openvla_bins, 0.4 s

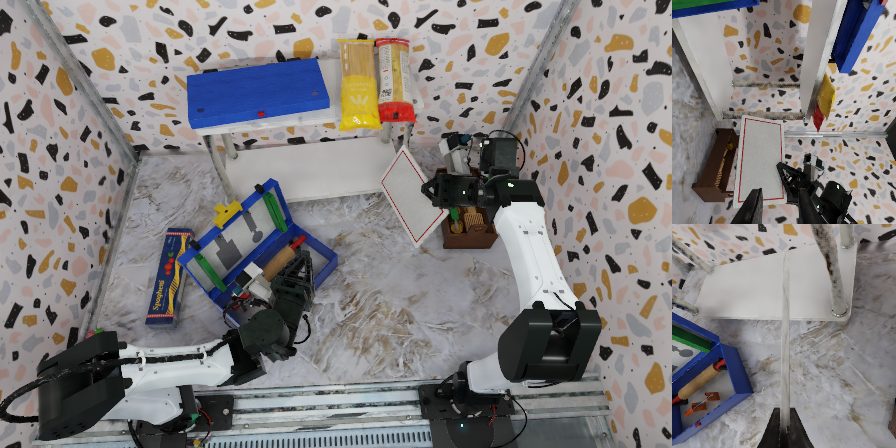R 199 -77 871, -53 -12 84, 85 -3 53, 5. L -61 70 792, 26 -84 48, -7 -51 -86, 24. Camera 949, 0 -53 -85

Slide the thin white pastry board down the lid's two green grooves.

124 125 125 106 105 148 0 170 128 145 129 160 120 65
